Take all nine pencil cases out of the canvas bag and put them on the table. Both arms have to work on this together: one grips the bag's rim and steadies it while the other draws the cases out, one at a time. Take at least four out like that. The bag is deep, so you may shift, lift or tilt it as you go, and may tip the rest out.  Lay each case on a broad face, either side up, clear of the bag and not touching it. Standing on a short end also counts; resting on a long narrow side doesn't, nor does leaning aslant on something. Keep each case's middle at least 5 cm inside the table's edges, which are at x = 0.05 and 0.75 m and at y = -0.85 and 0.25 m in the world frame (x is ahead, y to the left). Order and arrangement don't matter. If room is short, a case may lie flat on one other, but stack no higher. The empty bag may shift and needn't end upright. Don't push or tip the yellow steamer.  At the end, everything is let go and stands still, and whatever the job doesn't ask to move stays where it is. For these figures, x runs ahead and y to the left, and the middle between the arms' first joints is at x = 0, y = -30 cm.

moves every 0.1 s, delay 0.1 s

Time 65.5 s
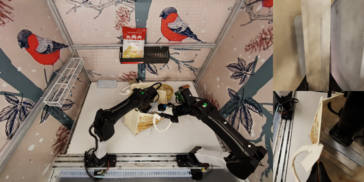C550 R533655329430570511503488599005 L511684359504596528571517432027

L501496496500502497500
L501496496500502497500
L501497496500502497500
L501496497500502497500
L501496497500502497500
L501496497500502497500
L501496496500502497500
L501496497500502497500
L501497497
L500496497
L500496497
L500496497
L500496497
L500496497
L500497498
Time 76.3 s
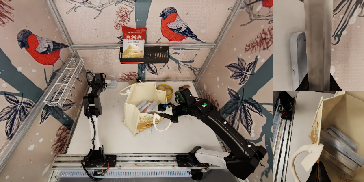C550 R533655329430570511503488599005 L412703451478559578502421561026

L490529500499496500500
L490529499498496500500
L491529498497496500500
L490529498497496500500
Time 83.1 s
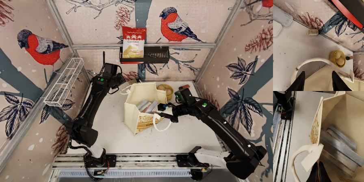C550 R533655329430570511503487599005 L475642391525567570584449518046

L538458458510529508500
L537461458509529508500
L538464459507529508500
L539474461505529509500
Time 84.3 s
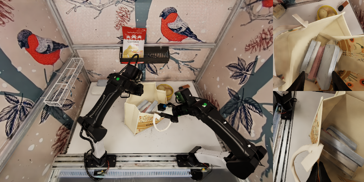C550 R533655329430570511503487599005 L506644367540583539588478458046

L524507476496516506500
L523504478497515504500
L521510476496514505500
L518514475495514506500
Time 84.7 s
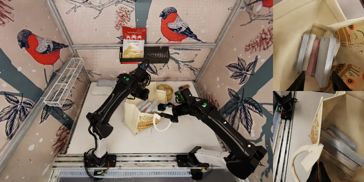C550 R533655329430570511503487599005 L513652362535590527583483447046

L516511477495512505500
L513515477494512505500
L510514479494510505500
L507510480495509503500
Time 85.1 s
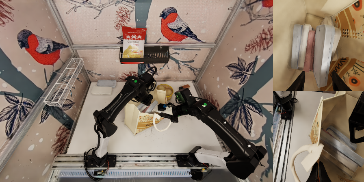C550 R533655329430570511503487599005 L516662356528595515579486440046

L505509481496507503500
L503508482496506502500
L502505485498505500500
L502501487499504499500
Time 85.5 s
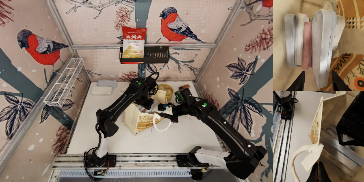C550 R533655329430570511503487599005 L516668353522597508577488438046

L503497489500504498500
L506489492503504495500
L506488492503504495500
L505488491503504495500
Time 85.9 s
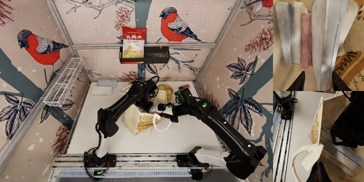C550 R533655329430570511503487599005 L515674350516599502577489437046

L505486492503503494500
L505483493504503494500
L505482493504503494500
L504482493503503495500
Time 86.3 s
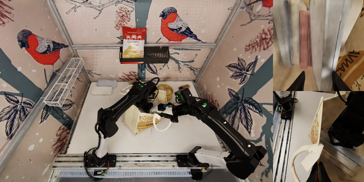C550 R533655329430570511503487599005 L515676350515599501576489436046

L504482493503503495500
L504482493503502495500
L504482494503502495500
L504482494503502495500
L504482494503502495500
L504482493503502495500
L504482494503502495500
L504483494503502495500
L503483495503502495500
L503483495503502495500
L503483495503502495500
L503483495503502495500
L503483495503502495500
L503484495503501495500
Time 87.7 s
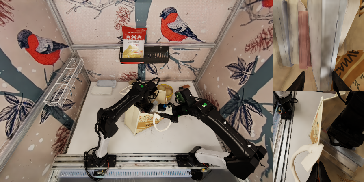C550 R533655329430570511503487599005 L515675349516599501575489435046

L503486496503501495500
L503487496502501496500
L503488497502501496500
L503488498502501496500
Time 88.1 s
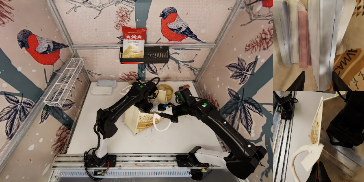C550 R533655329430570511503487599005 L515675349516599502575489435046

L503488498502501496500
L503488498502501496500
L503488498503501496500
L503488498503501496500
L503489498502500496500
L503490498502500497500
L503492498502500497500
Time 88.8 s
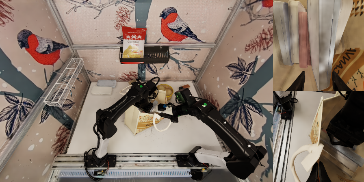C550 R533655329430570511503487599005 L515674349517599502575489435046

L503492498502500497500
L505500498502501497500
L506508497502501497500
L507513497501501497500
L508513499502500497500
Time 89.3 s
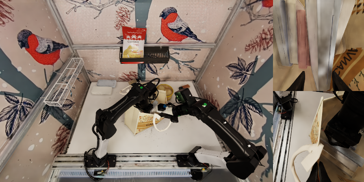C550 R533655329430570511503487599005 L515676347517599502574488434046

L508514501503500497500
L508519501
L508520501
L507519501
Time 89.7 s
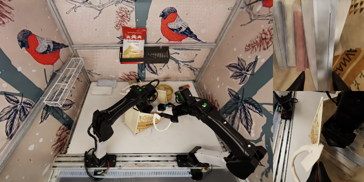C550 R533655329430570511503487599005 L515677347521598504574487433046

L506519501
L506519501
L505518501498499502500
L505518501498499502500
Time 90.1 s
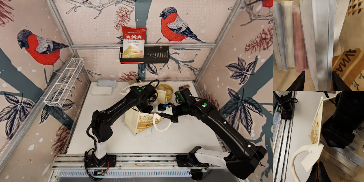C550 R533655329430570511503487599005 L516677347522597505573487433046

L502519504498499502495
L499519506498499503495
L496519508498499503493
L494519510499499504490
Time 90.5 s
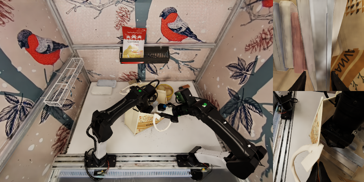C550 R533655329430570511503487599005 L517677346523597504573485433041

L492520511499499504490
L488520514500499505494
L486520516500498506500
L486520516501497507490
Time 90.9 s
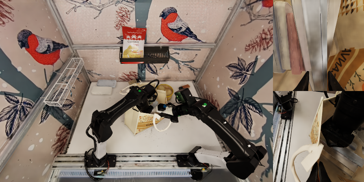C550 R533655329430570511503487599005 L518677345527596502571482432031

L486520516501497508495
L486521517502497508490
L486521516502497509495
L486521516502497509495
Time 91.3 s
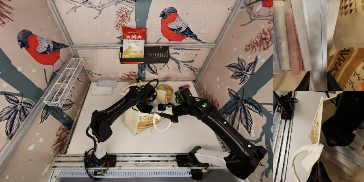C550 R533655329430570511503487599005 L517677345528596500570480432028

L486521516503497509495
L486521516503497509505
L486521516503497509500
L486521516503497509500
L486521516503497509500
L486521516503497509500
L486521516503497510500
L486521516503497510500
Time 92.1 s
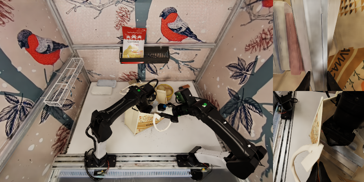C550 R533655329430570511503487599005 L517677345528596500570479432027

L493509508501499505500
L500498500500500500500
L500494501500500501514
L500491501500500501511
L501488505500498502513
L502489508500497504505
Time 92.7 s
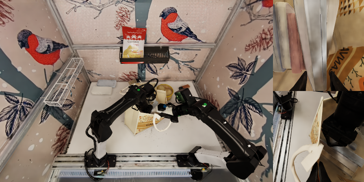C550 R533655329430570511503487599005 L517675346528596501571480432039

L503492511500496506508
L501495511499494508505
L499498507498495507500
L497502502498496505500
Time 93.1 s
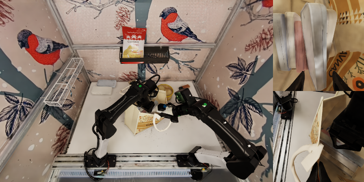C550 R533655329430570511503487599005 L519671350525597504573484433047

L496504498497497504500
L498504498498497502500
L500503499498497501500
L501503500499497501500
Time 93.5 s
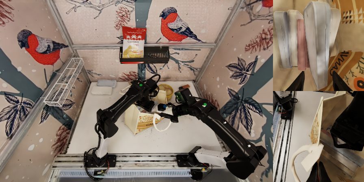C550 R533655329430570511503487599005 L518670350522597503574485434047

L501503500
L501503500
L501503500
L501503499
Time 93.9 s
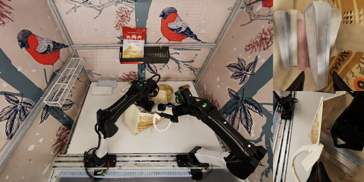C550 R533655329430570511503487599005 L518670350522597504574486435047

L501503499
L501503499
L501503499
L501503499
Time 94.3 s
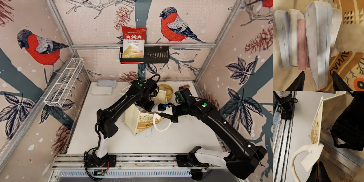C550 R533655329430570511503487599005 L518670350522597504575486435047

L501503499
L501503500
L501503500
L501503500
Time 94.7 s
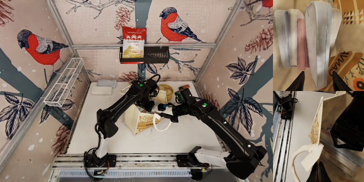C550 R533655329430570511503487599005 L518670350522598504575486436047

L500503500
L500503500
L500503500
L500503500
L500503500
L500502500
L500502500
L500502501
L504510499500500502505
L508518497501499503505
L508524497
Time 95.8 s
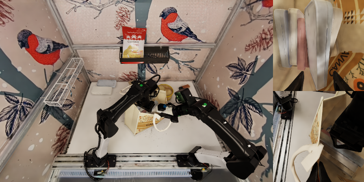C550 R533655329430570511503487599005 L518672349520598503576486436050

L508523500
L507518505503499497500
L507512507505499496500
L507502506505499495500
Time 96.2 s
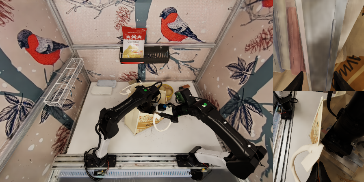C550 R533655329430570511503487599004 L519682347515599500576489436052

L506492506506499494500
L505486506506500494500
L504487504505500495500
L503487504504500495500
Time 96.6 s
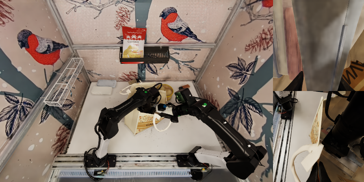C550 R533655329430570511503487599004 L520686347515599501577489437052

L503487504504500496500
L499488506504500496495
L495488509504500496495
L493489511504500496490
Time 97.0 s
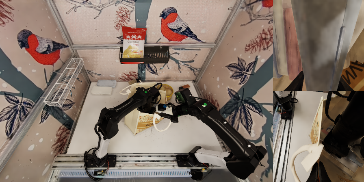C550 R533655329430570511503487599004 L520686347516599501577488437050

L493490511504500496490
L492490511504501496492
L492492512504501497490
L491493512503501497492
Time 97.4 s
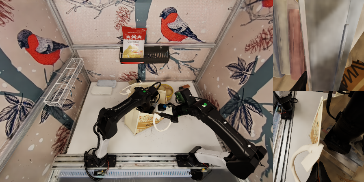C550 R533655329430570511503487599004 L518685349517599502576488437038

L490493513503500497494
L491494511503499498495
L492494511503499498495
L493494510504498499505
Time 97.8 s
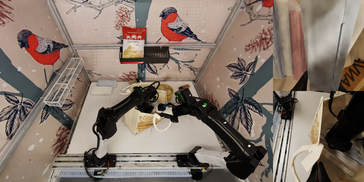C550 R533655329430570511503487599004 L518685349519598501575486435036

L493494510504498499500
L493494510504498499500
L493494510504498499500
L493493510504498499500
L493494510504498499500
L493494510504498499500
L493493510504498499500
L493493510504498499500
L493493510504498499500
L493494510504498499500
L493494510504498499500
L494494510504498499500
L494494509504498500500
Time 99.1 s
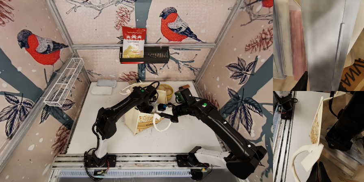C550 R533655329430570511503487599004 L517685350519598501575486435036

L494494509504498500500
L494494509504498500500
L494494509504498500500
L494494509504498500500
L494494509503498500500
L495494508503498500500
L496494508503498500500
L496494507503498500500
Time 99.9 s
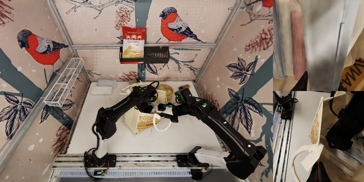C550 R533655329430570511503487599004 L517685350519598501574486435036

L496494507503498500514
L496494507503498500500
L497494506503498499496
L502494501502500499490
